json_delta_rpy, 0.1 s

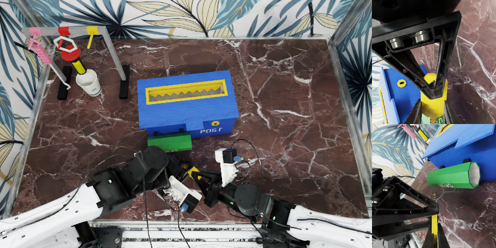R 165 -13 139, 54 79 -29, 46 -57 -68, 6. L 180 11 142, 32 -68 -66, -54 43 -72, 29. Camera 3 1 867, 40 2 -92, 0 -100 -2

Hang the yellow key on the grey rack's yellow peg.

{"right": {"position": {"x": 0.5, "y": 0.0, "z": 0.7}, "rotation": {"roll": 0.1, "pitch": -0.1, "yaw": -0.2}, "grip": 0.00}, "left": {"rotation": {"roll": 0.1, "pitch": -0.1, "yaw": 0.0}, "grip": 0.00}}
